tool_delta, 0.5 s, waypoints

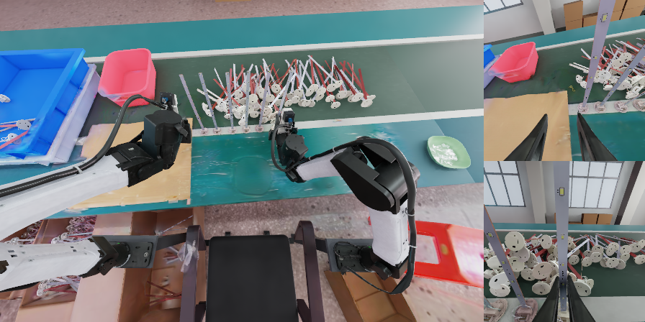R 145 521 401, -6 0 100, 100 -2 6, 10. L -216 437 323, -11 45 89, 99 16 5, 38. Camera 610, -1 93 37, 100 1 0

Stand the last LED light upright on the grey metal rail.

R498494505502502503490 L500500500500500500501
